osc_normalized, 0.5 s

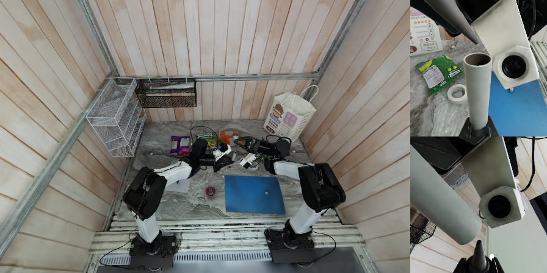R 357 -88 305, 21 96 20, -76 3 65, 24. L 319 -68 193, 7 -96 -26, -100 -8 4, 13. Camera -117 61 905, 64 -1 -76, -3 -100 -2

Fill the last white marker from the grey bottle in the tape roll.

[-0.002, -0.003, -0.004, 0.000, 0.000, 0.000, 1.00, 0.000, 0.000, 0.000, 0.000, 0.000, 0.000, 1.00]
